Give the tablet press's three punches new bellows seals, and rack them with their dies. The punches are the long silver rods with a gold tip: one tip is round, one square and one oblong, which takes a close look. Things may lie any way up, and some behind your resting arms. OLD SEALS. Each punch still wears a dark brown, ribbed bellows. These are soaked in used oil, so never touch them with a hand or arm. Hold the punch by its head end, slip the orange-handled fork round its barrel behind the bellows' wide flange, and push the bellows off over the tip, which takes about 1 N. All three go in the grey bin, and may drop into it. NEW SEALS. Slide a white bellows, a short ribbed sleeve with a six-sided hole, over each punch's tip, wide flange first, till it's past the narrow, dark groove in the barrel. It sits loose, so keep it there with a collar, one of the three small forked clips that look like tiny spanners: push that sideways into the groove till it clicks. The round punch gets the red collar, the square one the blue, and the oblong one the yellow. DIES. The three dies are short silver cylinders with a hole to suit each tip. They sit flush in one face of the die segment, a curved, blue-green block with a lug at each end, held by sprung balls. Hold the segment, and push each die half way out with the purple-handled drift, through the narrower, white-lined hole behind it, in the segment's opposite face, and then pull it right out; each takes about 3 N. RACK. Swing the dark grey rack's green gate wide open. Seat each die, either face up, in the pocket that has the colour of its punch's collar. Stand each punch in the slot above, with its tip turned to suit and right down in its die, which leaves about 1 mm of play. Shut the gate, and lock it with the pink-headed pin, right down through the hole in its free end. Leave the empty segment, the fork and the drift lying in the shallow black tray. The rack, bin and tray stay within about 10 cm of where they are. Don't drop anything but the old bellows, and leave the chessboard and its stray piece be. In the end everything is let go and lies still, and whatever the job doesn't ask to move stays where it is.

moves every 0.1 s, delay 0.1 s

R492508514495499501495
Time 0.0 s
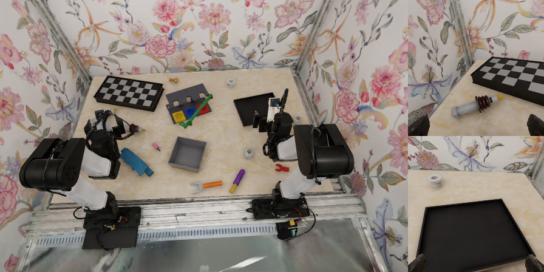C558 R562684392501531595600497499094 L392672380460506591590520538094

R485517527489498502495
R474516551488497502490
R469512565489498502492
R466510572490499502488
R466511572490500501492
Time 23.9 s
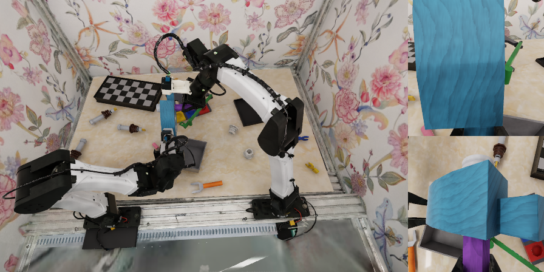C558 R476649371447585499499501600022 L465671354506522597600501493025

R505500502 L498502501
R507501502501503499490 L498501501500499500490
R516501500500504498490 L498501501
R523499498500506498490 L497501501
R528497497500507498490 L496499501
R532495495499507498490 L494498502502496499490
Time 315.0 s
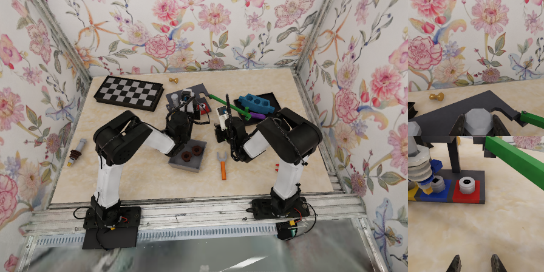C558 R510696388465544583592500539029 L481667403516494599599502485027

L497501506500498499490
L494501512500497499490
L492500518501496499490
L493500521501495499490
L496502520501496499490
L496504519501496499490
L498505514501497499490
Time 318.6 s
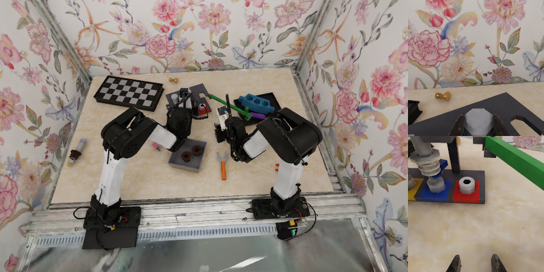C558 R510696388465544583592500539029 L477672411509494599600501491027

hold
hold
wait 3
R510511480488510505500 L501501499500501500514
R519523459476521510500 L500501500500501500512
R521518437472525514500 L500501499500501500511
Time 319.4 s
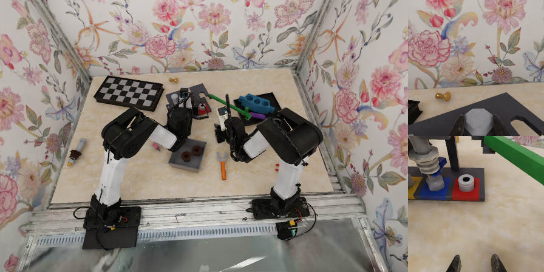C558 R510697386466547582593504536029 L477671411509494599600501491033

R522512425473526515500 L500502500
R522508421477525514500 L500501487498502501500
R524509421480524513500 L499498475497504502500
R526511423483521511506 L499502462493507508500
R529512425485518509506 L499498457492509511500
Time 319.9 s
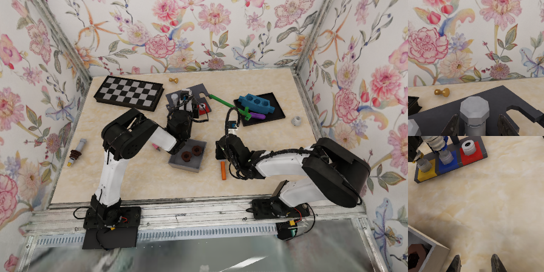C558 R511693358468559575594532515031 L478674407511497599599503489038

R524508428489510508505 L475498461488506518500
R519505432492504508500 L450506465483504526500
R513510444494499500500 L426516472478500532500
R510515458496497492500 L413523480476497534500
R514521483498503483500 L411533481473495533500
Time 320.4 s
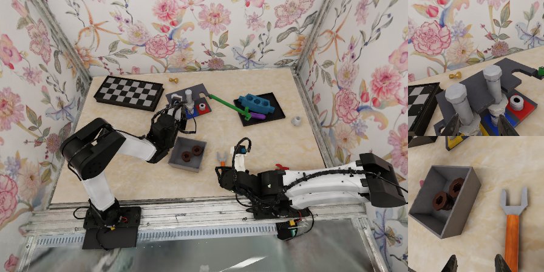C558 R509690328453561564586549516036 L464670393516515598596521481038

R514519501500508481500 L412543477469496532500
R512510509502508487500 L413545472466495529500
R510504508502506493500 L413544470464495526500
R509499507502505498500 L414542467462494522500
R508497506503504499500 L416541465460493519500
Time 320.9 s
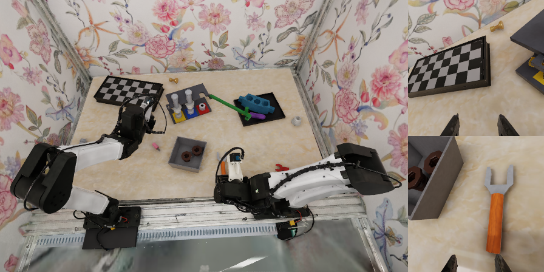C558 R511697325466569563593534513036 L429676388495546588588543482038

R508498506503504498500 L420533465458492514506
R508498506503503498500 L423526465457492509506
R506499505502503498500 L425522464455491503500
R504499503 L427526461452490498500
R502499501 L430528460451490491500
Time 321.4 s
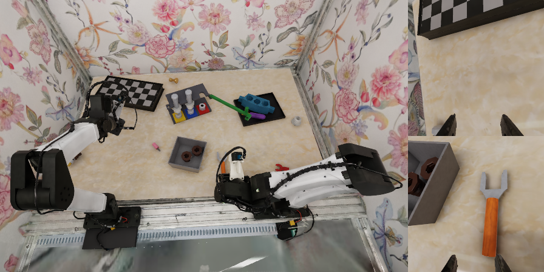C558 R513696326468569565594533511036 L399681383477575562586545477044

L433525459452490485500
L432519469461489483500
L433514477469488482500
L454521480475491484500
L474529480479495485500
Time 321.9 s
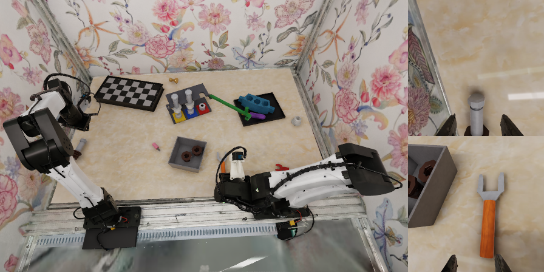C558 R513696327470568567594532510036 L363688380481597518596522481044

L497525477483499488500
L509515479488501491500
L510502482492500494500
L507497486495500496500
L506497487495500497500
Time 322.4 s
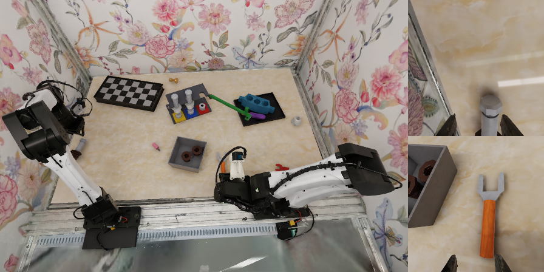C558 R513696327470568567594532510036 L355696377491600503598509484044

L506498488495500497500
L505498490496500498500
L504497492497500498500
L502498495
L501498498
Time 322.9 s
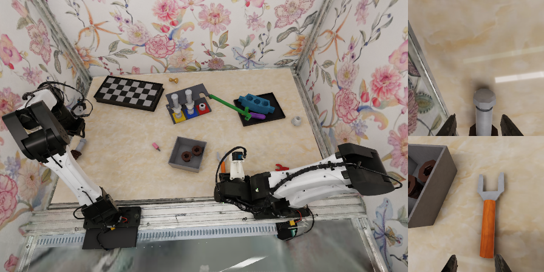C558 R513696327470568567594532510036 L357696375493600500598506483044

L499498500
L499498501
L499498502
L499498501
L499498501
L499498501
L499498501
L499498501
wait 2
R500506502500501495500 L501509500498500499500
R500512504499502490500 L503520500495500498500
R500517506499503487500 L504529499493501496500
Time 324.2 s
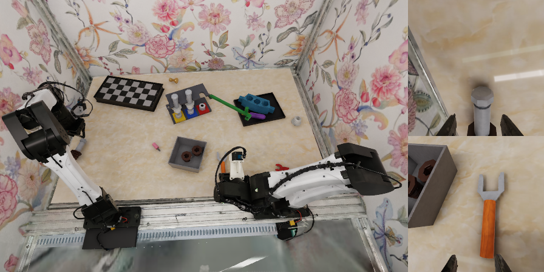C558 R513696327471569567595530510036 L357696375494600499598505483044

R501519507499504486500 L505538498490501495500
R501519506499504488500 L506539495490500494500
R499517506498503489500 L506534495491500495500
R500514506499503491500 L505523496494500497500
R501512505499503492500 L504517498495500498500
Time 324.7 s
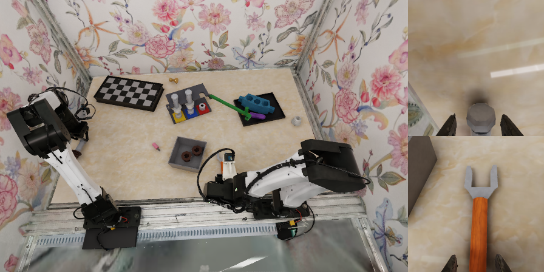C558 R513704329488573567599511506036 L357703375498600493599501483044

R501510503499502493500 L503515498496500498500
R502509503499502493500 L504515497496500498500
R503506502499501495500 L504516496495500498460
R505504501499501497500 L505516495495500498460
R505503500500500498464 L504515496496500498474
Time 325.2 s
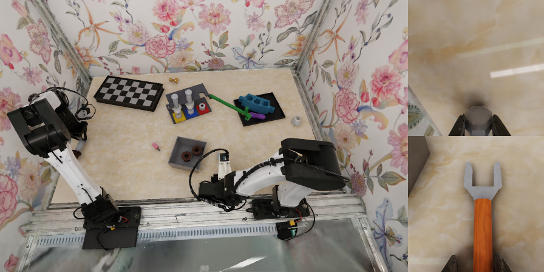C558 R512707331496574567600503503036 L357704375498600492599500483027

R505503500500500498464 L504514495496500498474
R505502500500500498484 L504514495496500498474
R505503500499500498485 L504514494496500498490
R505502500499500498485 L504514494496500498490
R504502499 L504514494496500498490
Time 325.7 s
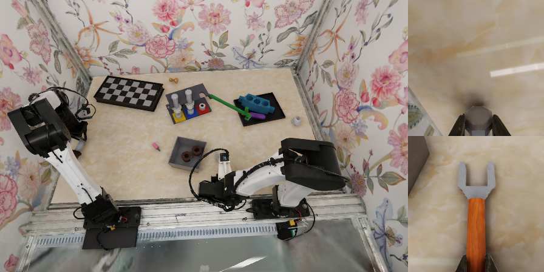C558 R512707331496574567600503503016 L357704375498600491598500483027

R503502498 L504500495500500500490
R503502498 L504487495503500501490
R503494498500500504490 L504476495506500503490
R502485498501500510490 L503465497509500504490
R501476499502499516490 L502466498508500504490
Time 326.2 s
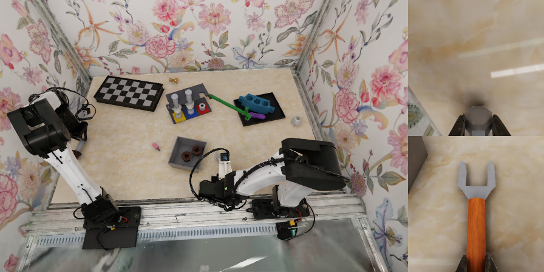C558 R513707331495574567600504502016 L358703374498600493598501483027

R499470499502500521490 L499468502507500504490
R499473499502500520490 L499476501505500503490
R500476499502500517490 L500482500504500502490
R501487499501499510490 L500482500504500502490
R501494499500500505490 L500482500504500502490
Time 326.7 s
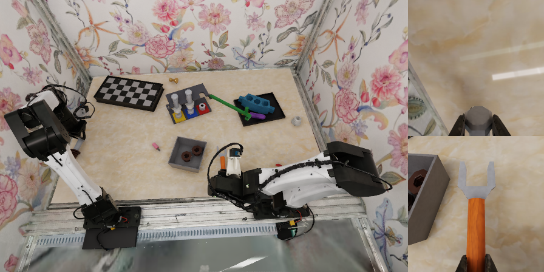C558 R512696331477569568596529503016 L358699374496600496598503483027

L500483499503500502490
R500501499 L500488499
R500501499 L501495498
L501501498
L500502498
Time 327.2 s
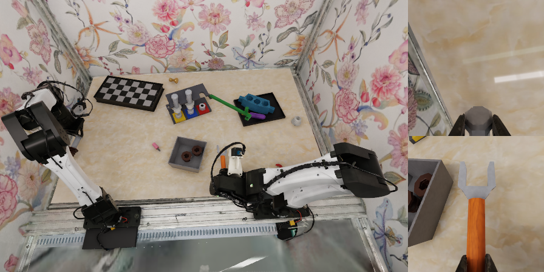C558 R513695331475568569595531503016 L358694375494600500598506483027

L500502499
L500502499
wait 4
L499511500498500499490
L500520500495500498490
L500527500493500497490
L500532500492500496490
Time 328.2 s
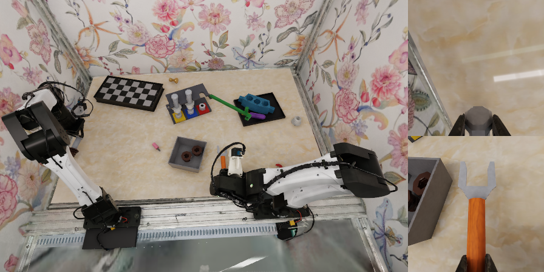C558 R513695331475569568595531503016 L358696374495600498598504483027

L499526501494500497490
L497517504497500498490
L496508506
L496505506
L496505505500500500515
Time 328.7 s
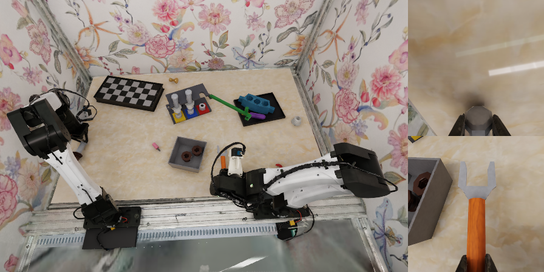C558 R513695331475569568595531503016 L359704373499600491598499482027

L496505505500500500514
L496505505500500500513
L496505505
L497505503
L499505501
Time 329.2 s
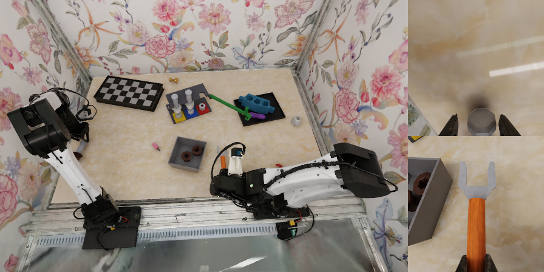C558 R513695331475569568595532503016 L358704374499600492598500482040

L499502501
L499500501
hold
hold
hold
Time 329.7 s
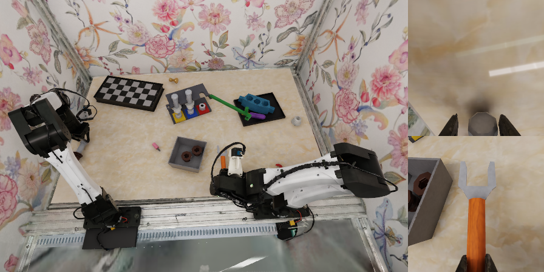C558 R513695331475569568595532503016 L358705374499600491598499482040

hold
L499502499500498501500
L499503497501495501500
L500505493500494501500
L503507489499494500500
L503504489499496499500
L502501492500497500500
L500498495
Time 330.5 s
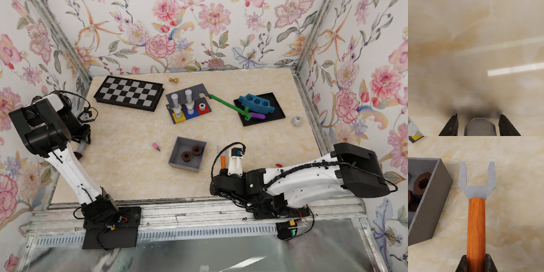C558 R513695331475569568595532503016 L359707373499600490599499485040

L500497495
L500496495
L500496495
L500496495
L500496496
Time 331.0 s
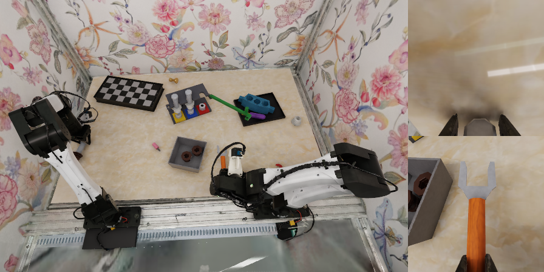C558 R513695331475569568595532503016 L359707373499600491599500486040

L500496499
L500497501
L501497501
L501498501
hold
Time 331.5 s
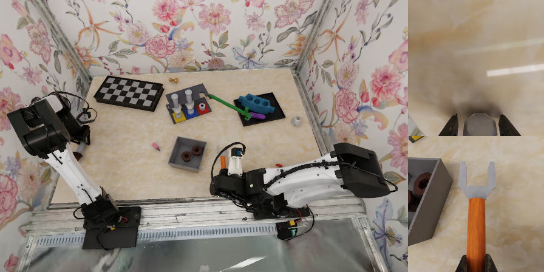C558 R513695331475569568595532503016 L358707372499600491599500488040

hold
hold
hold
L501500500499500499460
L500500500500500499460
L500500500500500500474
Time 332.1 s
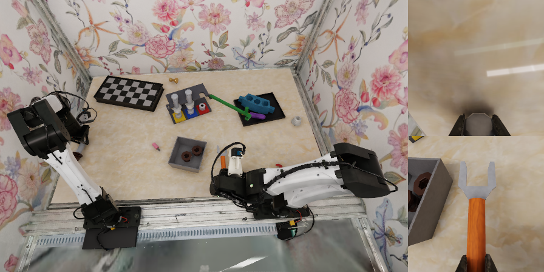C558 R513695331475569568595532503016 L359707372499600491599500488027

L500500501500500500473
L500500501500500500473
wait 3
L500487501503500501490
L499474501506500503490
L499462502509500505490
L500456501511500506490
L502471498507500504490
L502489496503500501490
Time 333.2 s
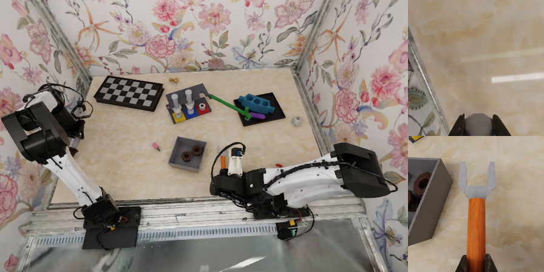C558 R513695331475569568595532503016 L358695373493600501599507488027

L502503495
L502507495
L502506497
L502505498
L501505498
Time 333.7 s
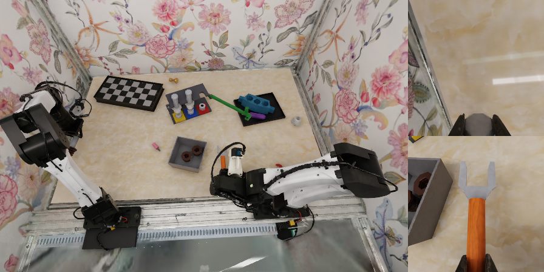C558 R513695331475569568595532503016 L358693372493600502599507488027

L500503499
hold
L499500502
L499500502
hold
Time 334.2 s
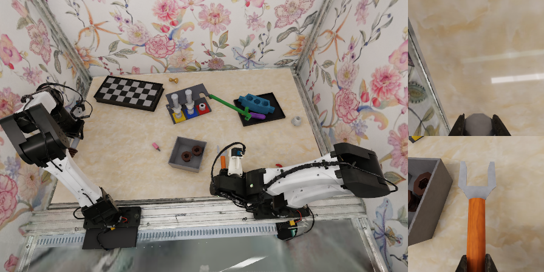C558 R513695331475569568595532503016 L359694371494600501599506488027

hold
hold
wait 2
R500492497501495503490 L511490508512499500490
R500483493502491507490 L523481517524499499490
R500470489504485512490 L539466511534500498490
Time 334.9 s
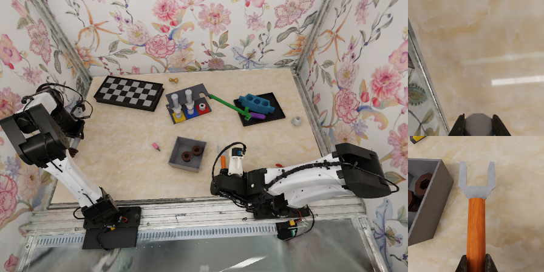C558 R513694331472568568594534504016 L360695371494600505599506489027

R500465485505480514490 L549453508541501498490
R500461478508472510490 L553447506545503498490
R499460472512465505490 L554447505547505497490
R496477463515458490490 L554448507549509496490
R495495458518454477490 L555446508551512495490
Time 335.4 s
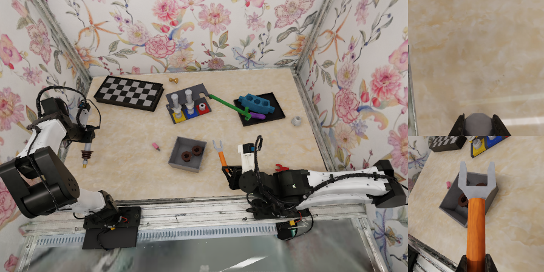C558 R512676324438549561576557532016 L381680365496587548599511490027

R491505463517460468490 L561444510552517494490
R488500472514467468490 L566440510553522493490
R484494488510482472490 L574442509550528490490
R482492499506493478490 L578444506547533488490
R482490507503500485490 L582445500541538486490
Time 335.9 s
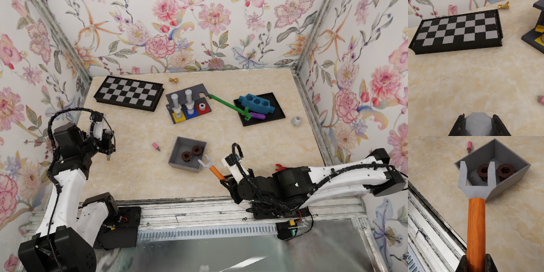C558 R509676315437563546570520568016 L406669362517548586595514473027

R482488511501503490490 L584444493537541485490
R487488508500503496490 L584443484532543485490
R491490502 L584443477529545484490
R496493499 L581446470524547485490
R496492498 L578451465520548486490
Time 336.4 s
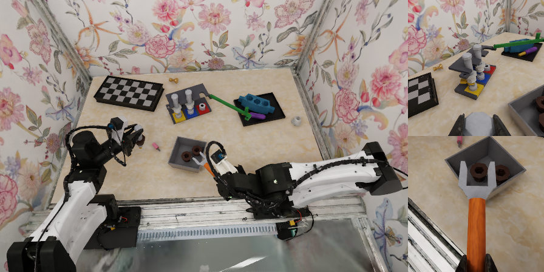C558 R504676318449570550575508566016 L435660359562517576576512436027

R496492498 L574453458519548487490
R496493498 L571453454518549487490
R496493499 L566455456517547487490
R497496499 L563457459516545488490
R498498499 L551478473509534491490
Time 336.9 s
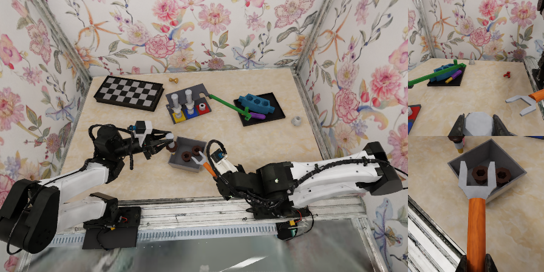C558 R504674317447570549574509566016 L469655346598502520520506402027

L541499486502525496490
L526513500498514499490
L517517510496507501490
L509505509501503499490
L506494505504502497490
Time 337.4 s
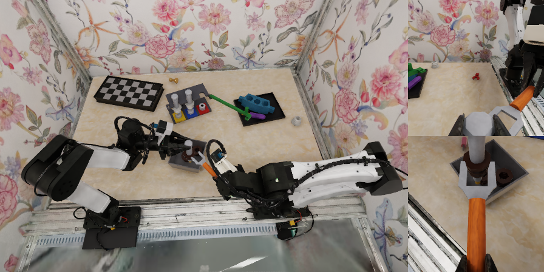C558 R504673317447570548574510567016 L482663343600503494494496400027

L504487502507502496490
L504486502507502495490
L504487502506502496490
L504487502506501496490
L503489502505501497490
